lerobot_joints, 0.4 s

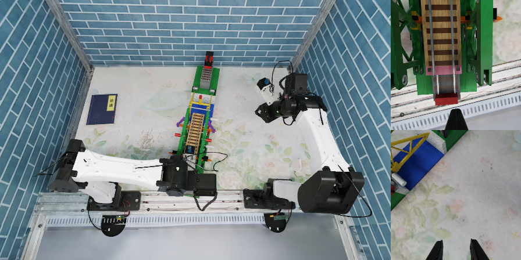R joints -3 69 63 -53 -18 -28, 301 -266 211, 50 29 -82, 50 -87 -1, 30. L joints -93 87 74 -70 -19 -81, 36 20 163, 32 -12 -94, -21 -98 5, 0. Camera -171 13 890, 49 -3 -87, -1 -100 2
{"right_j1.pos": -3.0, "right_j2.pos": 69.1, "right_j3.pos": 63.4, "right_j4.pos": -53.1, "right_j5.pos": -18.2, "right_j6.pos": -27.7, "right_grip.pos": 33, "left_j1.pos": -93.3, "left_j2.pos": 87.5, "left_j3.pos": 73.6, "left_j4.pos": -70.1, "left_j5.pos": -18.9, "left_j6.pos": -80.7, "left_grip.pos": 0}

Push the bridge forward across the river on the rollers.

{"right_j1.pos": -3.0, "right_j2.pos": 69.1, "right_j3.pos": 63.4, "right_j4.pos": -53.0, "right_j5.pos": -18.2, "right_j6.pos": -27.7, "right_grip.pos": 33, "left_j1.pos": -92.9, "left_j2.pos": 89.0, "left_j3.pos": 67.2, "left_j4.pos": -64.7, "left_j5.pos": -22.0, "left_j6.pos": -81.1, "left_grip.pos": 0}
